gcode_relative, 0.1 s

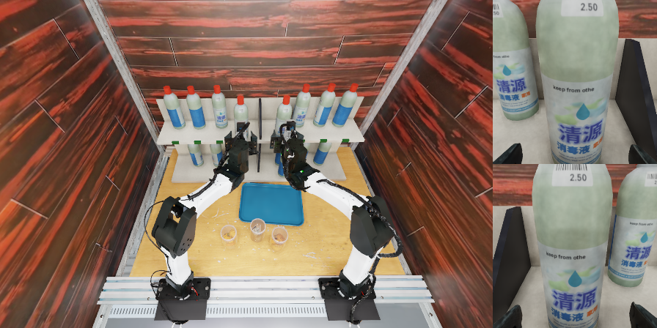R 518 -93 337, 100 0 -1, 0 -100 1, 81. L 518 88 333, 100 1 -2, 1 -100 -1, 81. Camera -107 63 902, 63 1 -78, 0 -100 -1

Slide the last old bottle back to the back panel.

T1 G91 G1 X8.0 Y1.6 Z-0.2 A0.0 B0.0 C0.0 S81.4
T2 G91 G1 X8.8 Y-0.4 Z-0.8 A0.0 B0.0 C0.0 S81.4
